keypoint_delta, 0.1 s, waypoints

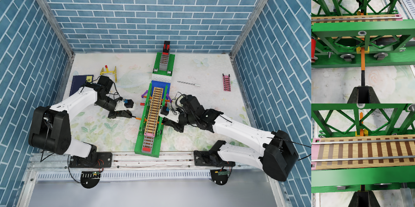R 71 771 329, -71 69 14, 21 1 98, 14. L -115 765 365, 71 69 -14, -20 1 -98, 14. Camera 890, 2 87 49, 100 -2 0

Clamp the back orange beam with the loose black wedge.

R500500500504500513498500486 L507504498508496516502496489
